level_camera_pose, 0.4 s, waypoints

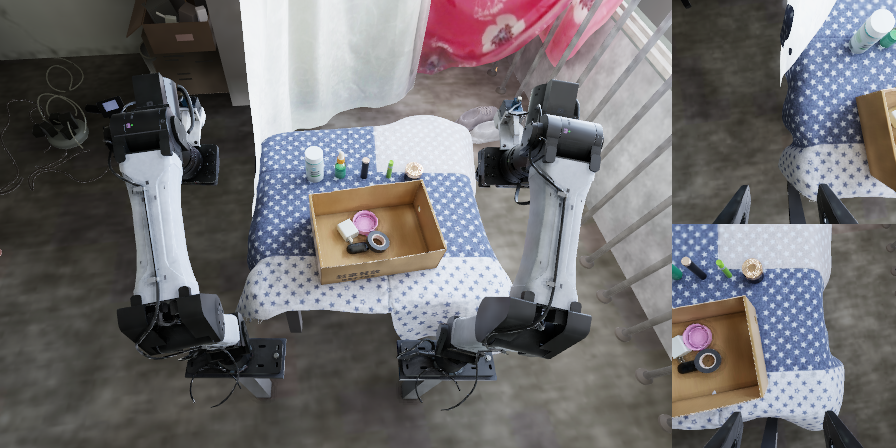R 315 584 471, 1 88 48, 100 -1 -2, 53. L -238 590 470, 0 89 46, 100 0 0, 44. Camera 901, 2 85 52, 100 -2 0
R579646368501588548600499498053 L441648367500589546600500500044

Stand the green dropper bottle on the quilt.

done
